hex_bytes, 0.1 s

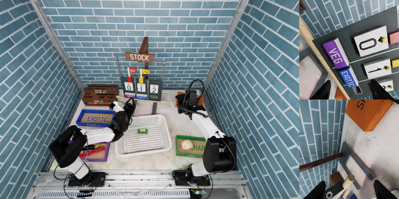R 202 691 559, -18 64 75, 22 77 -60, 76. L -122 656 531, 13 -1 99, 34 -94 -5, 64. Camera 893, 0 76 64, 100 -1 0

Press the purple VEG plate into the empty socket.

7987D97EE8247AC8D12E682B7C38098008077234F1
